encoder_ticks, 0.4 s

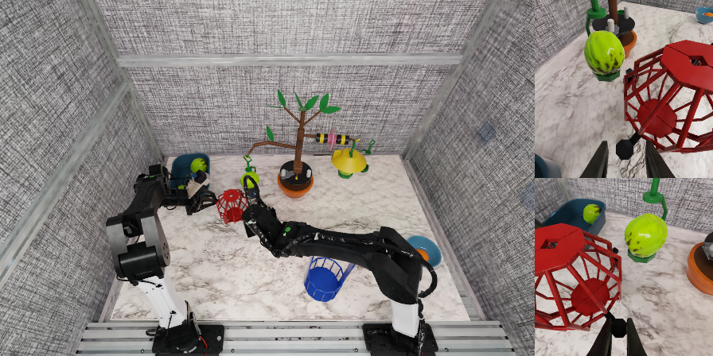R joints 61 113 82 -6 32 22, 340 122 159, 79 33 -51, 39 -92 0, 14. L joints 16 108 80 -52 60 77, 398 266 157, 32 -81 -49, -92 -38 2, 32. Camera -123 70 887, 64 0 -77, 0 -100 -1
2740,3333,2985,1975,2410,2300,14,2233,3272,2956,1454,2732,2921,32

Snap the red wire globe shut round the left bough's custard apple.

2740,3333,2985,1975,2410,2300,0,2234,3273,2962,1455,2732,2921,27
